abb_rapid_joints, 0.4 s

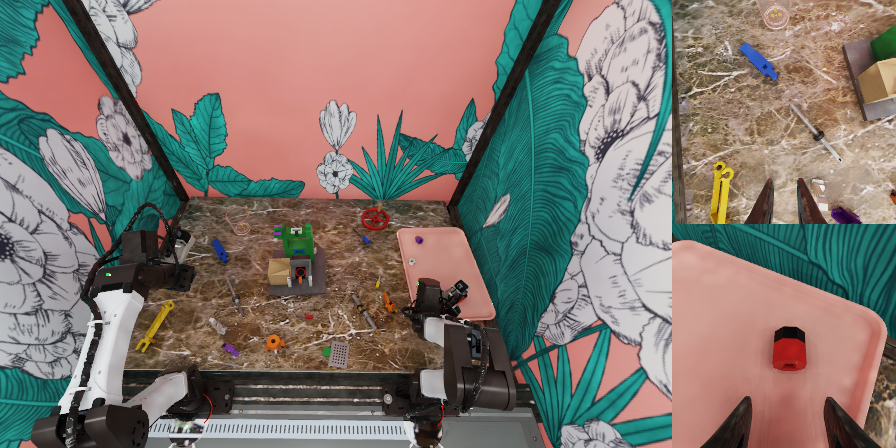R joints -4 79 16 19 42 33, 268 -438 43, 48 -70 -53, -83 -56 0, 50. L joints 11 61 63 -61 10 18, 261 327 210, 53 -7 -84, -16 -99 -2, 19. Camera -122 -60 910, 63 -1 -78, 1 -100 2
T_ROB_R: MoveAbsJ [-4.4,79.2,16.1,19.0,41.7,32.9], vmax, fine, tool0;
T_ROB_R: g_MoveTo 50.0;
T_ROB_L: MoveAbsJ [11.2,60.7,63.1,-60.7,9.8,18.1], vmax, fine, tool0;
T_ROB_L: g_MoveTo 18.6;

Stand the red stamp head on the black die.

T_ROB_R: MoveAbsJ [-6.1,82.7,16.1,25.4,41.6,30.9], vmax, fine, tool0;
T_ROB_R: g_MoveTo 49.7;
T_ROB_L: MoveAbsJ [11.5,61.3,64.4,-59.4,12.7,18.7], vmax, fine, tool0;
T_ROB_L: g_MoveTo 17.6;
